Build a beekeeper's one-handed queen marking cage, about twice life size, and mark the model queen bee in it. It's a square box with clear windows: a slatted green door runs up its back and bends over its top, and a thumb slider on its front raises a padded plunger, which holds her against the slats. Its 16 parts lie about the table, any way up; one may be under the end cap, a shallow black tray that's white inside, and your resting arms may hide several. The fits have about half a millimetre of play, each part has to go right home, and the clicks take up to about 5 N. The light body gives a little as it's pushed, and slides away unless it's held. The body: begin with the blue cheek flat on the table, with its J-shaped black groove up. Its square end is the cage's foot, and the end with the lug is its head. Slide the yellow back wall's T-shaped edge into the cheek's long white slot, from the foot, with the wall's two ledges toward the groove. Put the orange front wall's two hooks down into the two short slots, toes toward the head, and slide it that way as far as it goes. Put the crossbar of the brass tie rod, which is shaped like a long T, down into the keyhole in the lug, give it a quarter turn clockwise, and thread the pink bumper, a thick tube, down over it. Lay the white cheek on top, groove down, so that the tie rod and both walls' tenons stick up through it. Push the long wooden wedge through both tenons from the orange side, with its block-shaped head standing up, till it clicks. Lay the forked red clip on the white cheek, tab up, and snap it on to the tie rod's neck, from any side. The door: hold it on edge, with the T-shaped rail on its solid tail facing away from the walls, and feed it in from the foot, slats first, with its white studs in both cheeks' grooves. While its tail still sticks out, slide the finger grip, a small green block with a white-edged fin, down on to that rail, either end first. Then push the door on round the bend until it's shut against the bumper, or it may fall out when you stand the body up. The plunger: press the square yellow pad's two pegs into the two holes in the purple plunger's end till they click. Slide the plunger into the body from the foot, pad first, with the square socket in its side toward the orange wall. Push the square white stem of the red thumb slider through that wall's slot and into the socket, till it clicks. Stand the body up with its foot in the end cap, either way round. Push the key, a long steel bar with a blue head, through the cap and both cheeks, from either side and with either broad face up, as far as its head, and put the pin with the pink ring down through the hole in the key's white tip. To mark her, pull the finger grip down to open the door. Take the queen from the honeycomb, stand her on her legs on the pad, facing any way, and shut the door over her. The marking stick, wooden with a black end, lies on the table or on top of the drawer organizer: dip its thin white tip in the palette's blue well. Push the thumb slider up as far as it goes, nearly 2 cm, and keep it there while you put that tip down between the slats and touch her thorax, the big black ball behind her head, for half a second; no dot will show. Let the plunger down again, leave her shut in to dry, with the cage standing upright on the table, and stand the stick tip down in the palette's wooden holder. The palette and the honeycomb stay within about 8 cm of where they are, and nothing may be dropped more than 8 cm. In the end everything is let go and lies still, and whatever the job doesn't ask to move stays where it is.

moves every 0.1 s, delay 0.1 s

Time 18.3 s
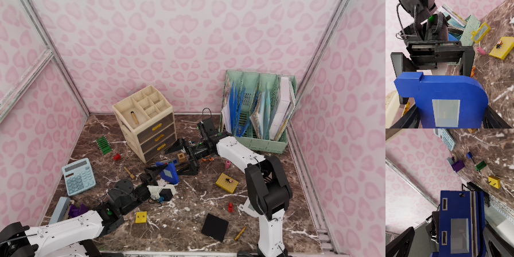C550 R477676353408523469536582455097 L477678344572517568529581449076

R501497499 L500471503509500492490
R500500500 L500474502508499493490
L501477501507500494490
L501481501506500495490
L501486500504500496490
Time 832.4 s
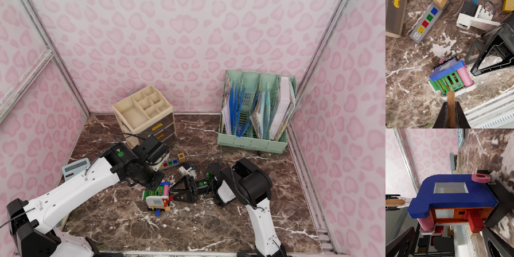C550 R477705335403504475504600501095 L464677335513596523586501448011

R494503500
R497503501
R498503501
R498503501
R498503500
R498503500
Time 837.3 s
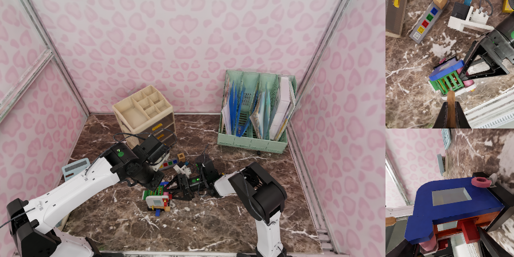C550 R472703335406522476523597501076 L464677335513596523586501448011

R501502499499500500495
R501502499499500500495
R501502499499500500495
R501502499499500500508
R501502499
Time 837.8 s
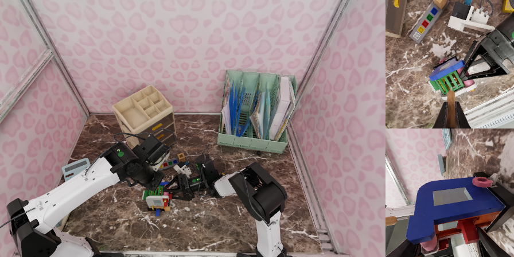C550 R472703335405522476522597501074 L464677335513596523586501448011

R501502499
R501502499
R500502499
R500502499
R500502499
R500502499
hold
R500502499
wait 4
L499503501
L499506501
L499506501
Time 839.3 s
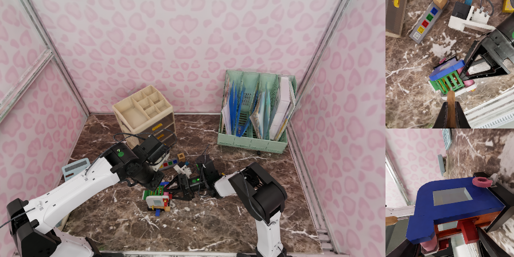C550 R473703335405522477522598501074 L464677335513596523586501448011

L499506502
L500506503
L500505502
L500505502
L501505503
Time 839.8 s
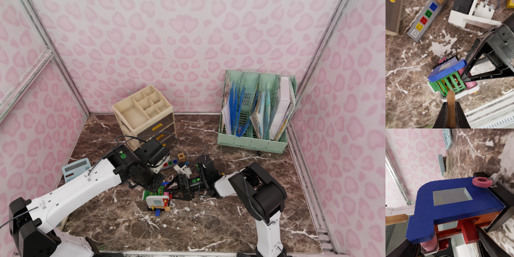C550 R473703335405521476522598501074 L464680335512597522586501448011

L500504502
L500501502
L500499502
L500498502
L500498501
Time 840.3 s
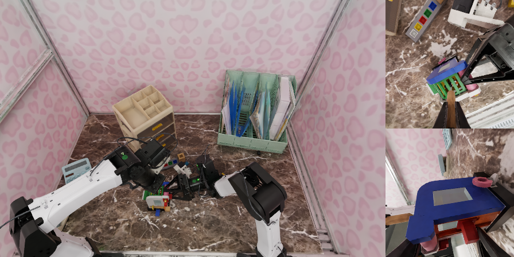C550 R473703335405521476522598501074 L464682335512597522586501448011

L500498501
L499498501
L499497501
L499498500
L499497500
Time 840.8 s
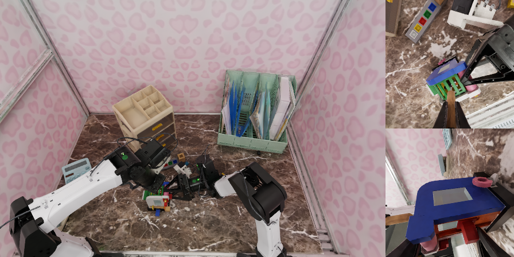C550 R473703335405521476522598501074 L464682336513597522585501448011

L499498500
hold
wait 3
L500502500
L501503500
L501504500499500501490
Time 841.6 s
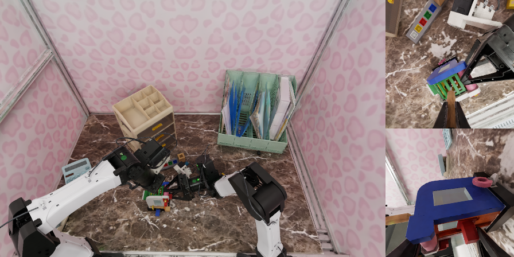C550 R473703335405521476522598501074 L464682335513596523585501448011

L501505500
L502506500
L502507500
L502505500
L502504500
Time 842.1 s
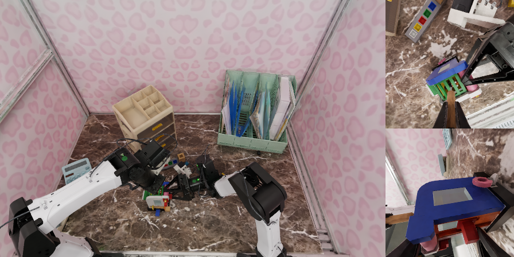C550 R473703335405521476522598501074 L464683335513597523585501448011

L502503500
L502503500
L502503500
L502503500
L502503500
L501503500
L501503500
hold
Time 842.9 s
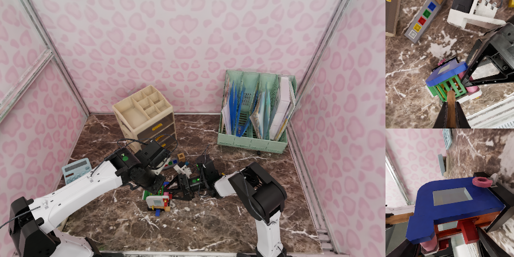C550 R473703335405521476522598501074 L464683336513597522585501448011

hold
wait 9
L500502500
hold
hold
hold
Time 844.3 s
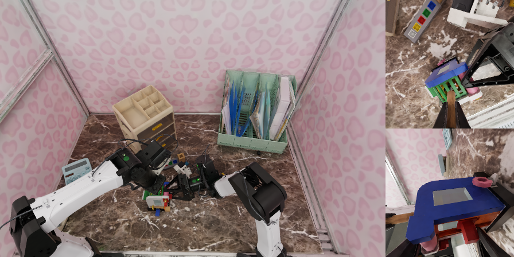C550 R473703335405521476522598501074 L464684336512597522585501448011

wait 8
L499500500500499501490
L498501501
L497502501
L497502500
L497502500
L497501500
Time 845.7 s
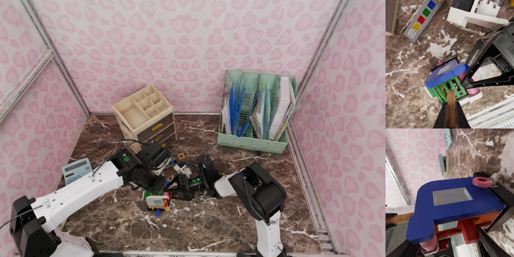C550 R473703335405521476522598501074 L464685336513597522586501448011

L497501500
L498501500
L498501500
L498501500
L498501500
L498501500
L498501500
L498501500
L498501500
L498501500
L498501499
L498501499
L498501500
L498501500
L498501500
L498501500
L498501499
L498501500
L498500500
L498499500
L498498500
L498497501
L498496501500500500490
L498495501
L498495501
L498495501
L498495501
L498495501
L499495501
L500495501
L502495501
L502496501
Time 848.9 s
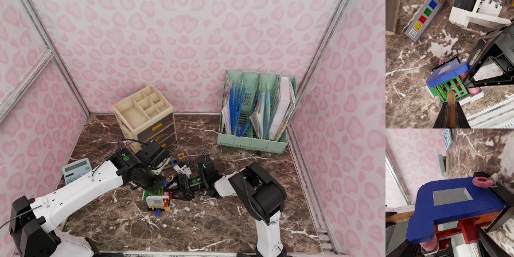C550 R473703335405521476522598501074 L464684336512597522586501449011

L502497501
L502498501
L502498501
L501499501
hold
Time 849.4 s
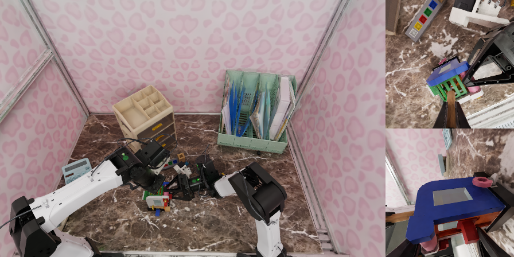C550 R473703335405521476522598501074 L464684336512597522586501448011

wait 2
L502497500
L502494499
L499494499
L496497499
L494499498
L492499498
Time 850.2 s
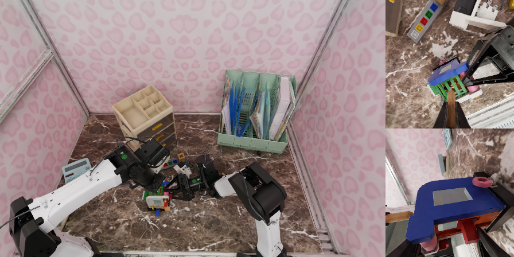C550 R473703335405521476522598501074 L464682336512597523586501449011

L491499497
L493499496
L495500495
L496503494
L497504494
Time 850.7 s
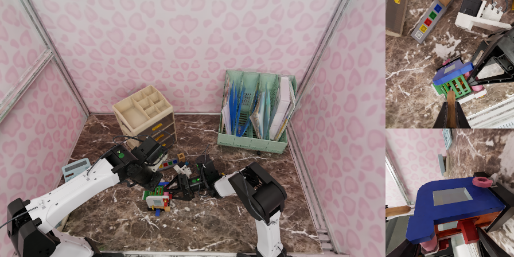C550 R473703335405521476522598501074 L462681337512596523586501449011

L497503494
L498502495
L498502495
L498502495
L499501496
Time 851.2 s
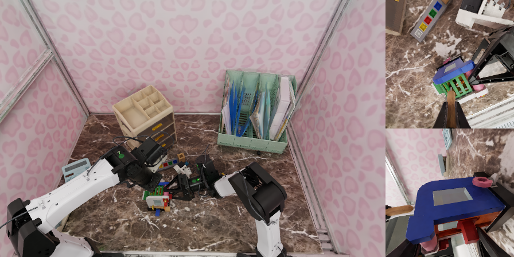C550 R473703335405521476522598501074 L461682337512597523586502449011

L500500498
hold
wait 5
L502499501500500499490
L502501501
L502502501
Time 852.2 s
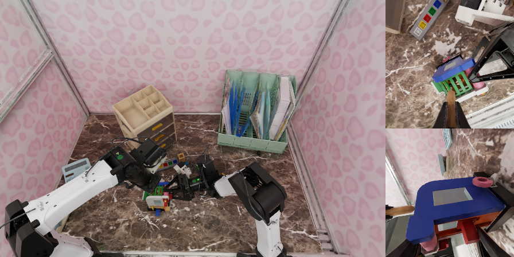C550 R473703335405521476522598501074 L461682336512597522586501449011

L502503501
L502503501
L503502501
L505500500
L505500500
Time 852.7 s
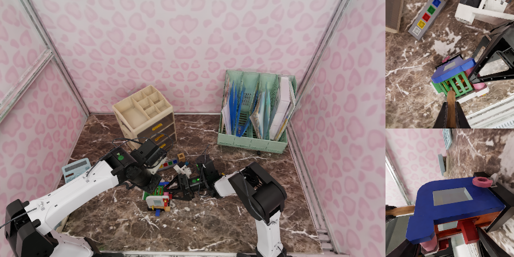C550 R473703335405521476522598501074 L461683336512597522586501449011

L506500500
L505500501
L505500501
L505500501
L505500501
L505500501
L505500501
L504500501
L503500501
L503500501
L503500501
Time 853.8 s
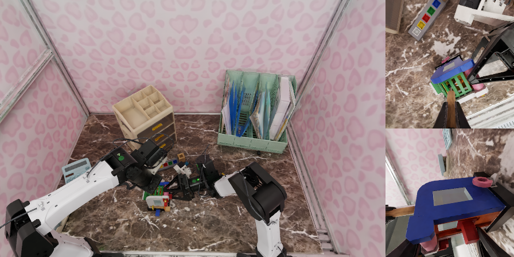C550 R473703335405521476522598501074 L461683336512597522586501449011

L503499501
L502499501
L502498501
L502498502
L502498502
L501498501
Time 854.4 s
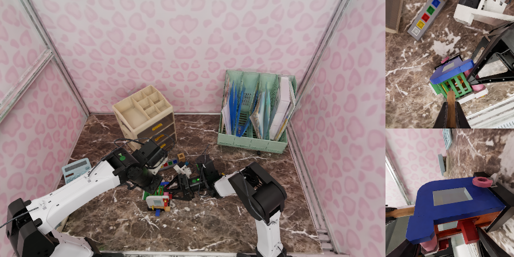C550 R473703335405521476522598501074 L462684336512597522586501449011

L501498501
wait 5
L500500500
L500501500
L500502500
L500502500
L500502500
L500502500
L500502500
L500502500
L500502500
L499503499
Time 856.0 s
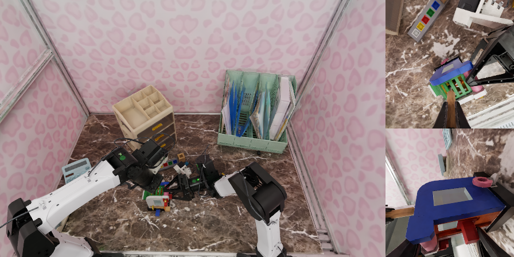C550 R473703335405521476522598501074 L462683336513597523586501449011

L499503499
L499502499
hold
hold
hold
hold
hold
hold
hold
hold
hold
L500501499
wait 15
L499502500
L499503500
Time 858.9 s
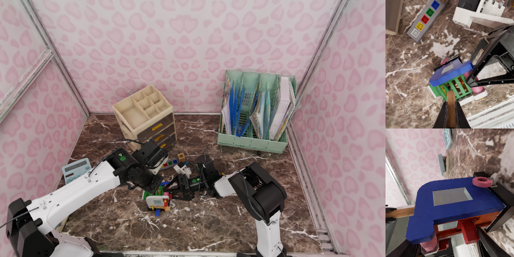C550 R473703335405521476522598501074 L462684336513597523586501449011

L499502500
L500501500
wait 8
L499493501
L499485501
L498479501
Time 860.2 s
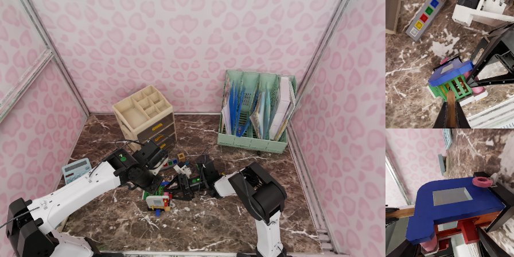C550 R473703335405521476522598501074 L462685336513597522586500449011

L498474501
L498480501
L496489499
L495496498498500502490
L496497499
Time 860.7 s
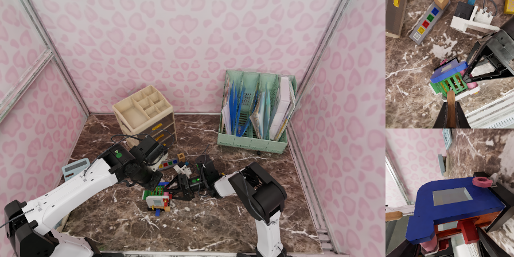C550 R473703335405521476522598501074 L463679336515596523586499449011

L497497500
L497497501
L498499502
L498501502
L499501502
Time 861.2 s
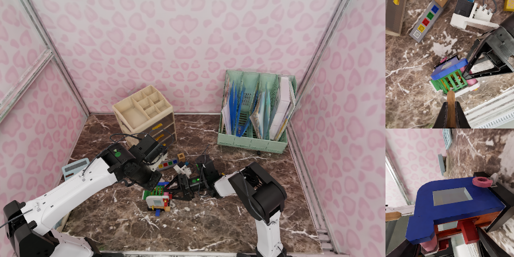C550 R473703335405521476522598501074 L462677336514597522586499448011

hold
hold
R501502500500500499514
R500502500500501500507
R501501502501501500509
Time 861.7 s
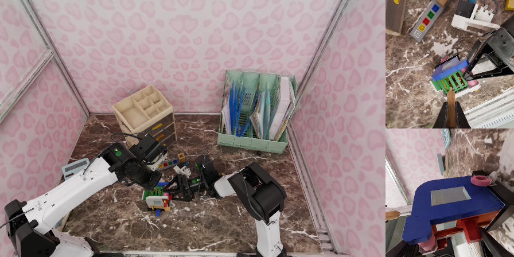C550 R472704335406522475523597499082 L462678336514597522586499448011

R500499503
R500500503502502501511
R500499504502502502507
R500499504502502502500
R500498504502502503500
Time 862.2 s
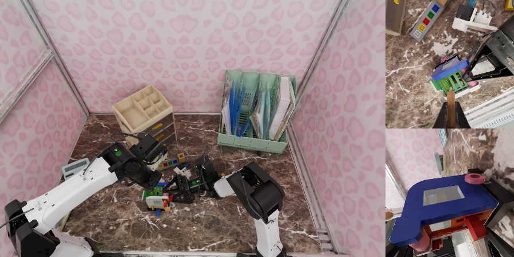C550 R473706334406522475524597498095 L462678336514597522586499448011

R500498504502502502500
R500497504
R500498504
R500497504
R500497504
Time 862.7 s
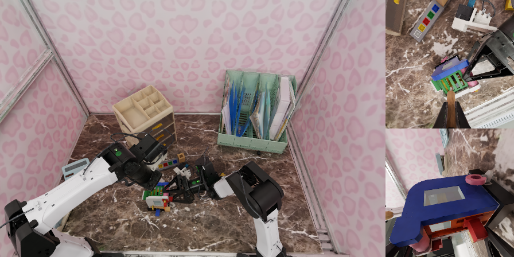C550 R472706334406521475522597499095 L462678336514597522586499448011

R500498504
R500498503
R500497503
R500498503
R500498502
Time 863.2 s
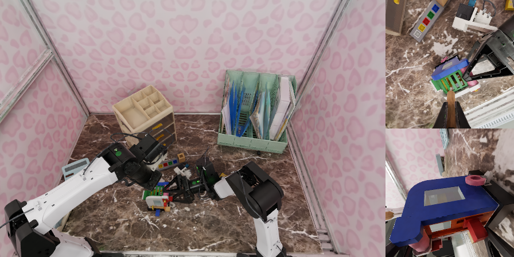C550 R472706335405521476522597499095 L462678336514597522586499448011

R500498502
R500498502
R500498502
R500498502
R500498501
R500498501
R500498501
R500498501
R500498500
R499498500
R500498500
R500498501
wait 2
R499498500
R504497502
R508497504
R510496504
R511496504
R511496503
R511496502
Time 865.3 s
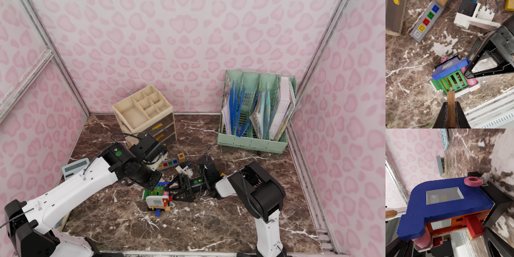C550 R474705336405522477522597500095 L462678336514597522586499448011

R512496501
R512496501
R509496500
R506495497
R503494496501497502500
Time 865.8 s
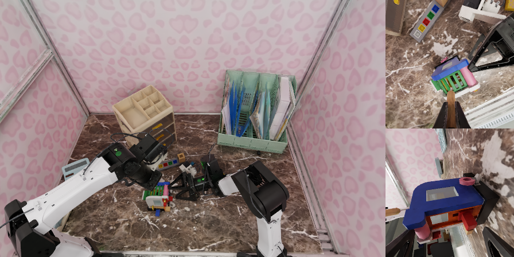C550 R478706338405523479524597498095 L462678336514597522586499448011

R502493496501497503500
R502492497501497503500
R502492497501497503500
R502492497501498503500
R501494498
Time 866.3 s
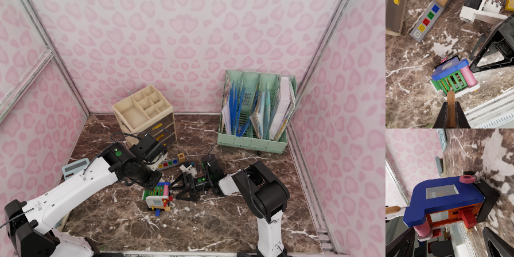C550 R478705337405522477523597499095 L462678336514597522586499448011

R500497499
R500499500
hold
hold
hold
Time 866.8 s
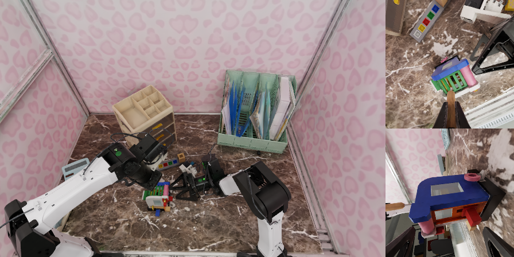C550 R478704336405521476521598500095 L462678336514597522586499448011

hold
R514498502 L503498509500504500490
R529495503 L507496518500507501490
R536494503 L509495522500509501490
R538493497 L512502525500513501490
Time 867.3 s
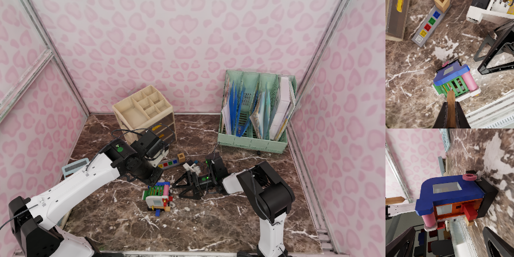C550 R483703339404521479521598500095 L464677340514596523585500447011

R538495491498497499500 L512509527499516501490
R539494489497496499500 L515514532499518501490
R528494491498496499500 L513511524500515500490
R528492489498496500500 L515510525501516499490
R531491486497496500500 L516509527501517499490
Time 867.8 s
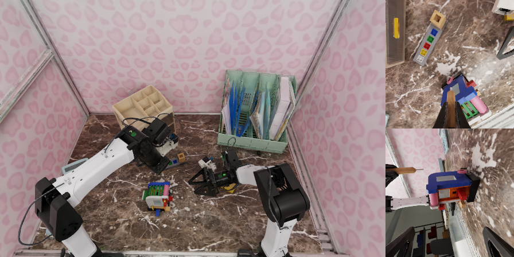C550 R498700340404522481523597501095 L468681352516597519576501434011

R537489487496496501500 L519510536501519499490
R529492488495497501500 L514511526501515499490
R516497483493496501500 L514512524500516499490
R504498481493496500500 L515511525500517499490
R499498487494497500500 L519512534500518499490
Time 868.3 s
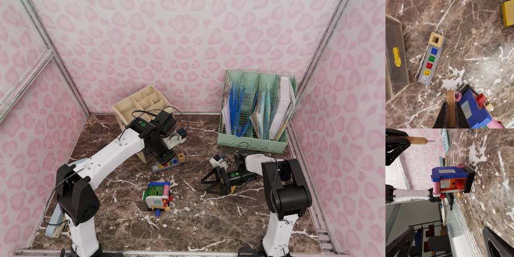C550 R509698339405523480522597504095 L474685365519597517563501422011

R499499492494498500500 L513513522499514500490
R498500493494498500500 L511515519497515501490
R498500494494498500500 L511512517497516501490
R498500495494499500500 L513511522498516500490
R498500497496499500500 L509515516496514501490
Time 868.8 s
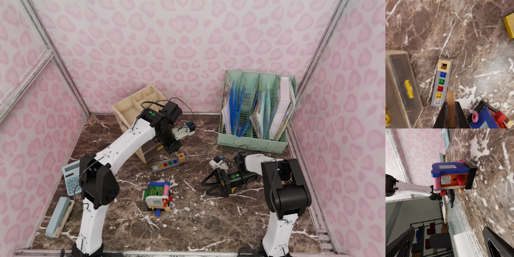C550 R509697337405522478522597502095 L481688379524596517549503413011

R499499498 L504513504495511502490
L503513499495509502490
L502513496495508501490
L503513499496507500490
L503514499496506500490
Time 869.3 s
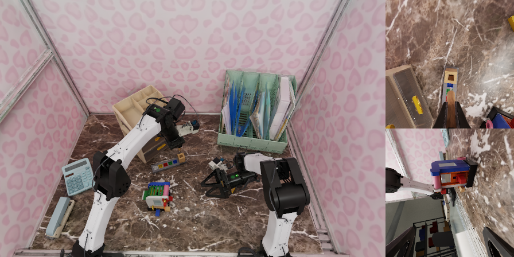C550 R509697337405521477522598499095 L483692385524596514539504408011

L503514500496505501490
L503512499496504500490
L503512499496504500490
L502512498496504500490
L501510497496503500490
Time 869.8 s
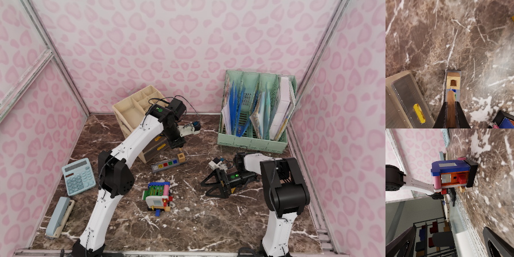C550 R509697337405521477522598499095 L485695387525596513536504407011

L501509495496503500490
L500506494496502500490
L501506494496502500490
L501506494496501500490
L501506494496501500490
